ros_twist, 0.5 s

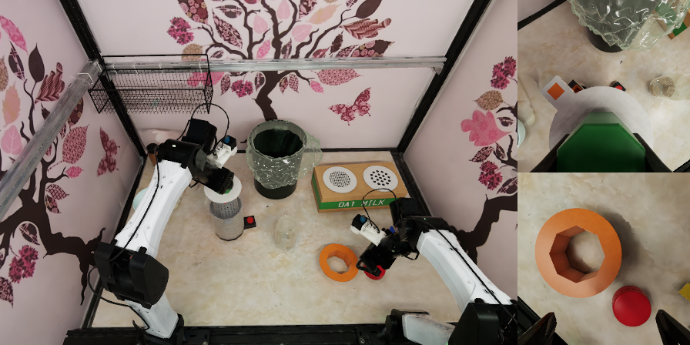R 207 -264 109, 16 30 -94, 69 -71 -11, 91. L 374 166 273, 39 -27 -88, -56 -83 0, 56. Camera -132 62 905, 65 0 -76, -2 -100 -1

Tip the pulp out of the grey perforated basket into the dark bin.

right_twist: {linear: {x: 0.016, y: 0.089, z: 0.036}, angular: {x: 0.43, y: -0.28, z: 0.15}}
right_gripper: {position: 0.091}
left_twist: {linear: {x: -0.062, y: -0.067, z: 0.065}, angular: {x: -0.25, y: -0.03, z: -0.19}}
left_gripper: {position: 0.015}
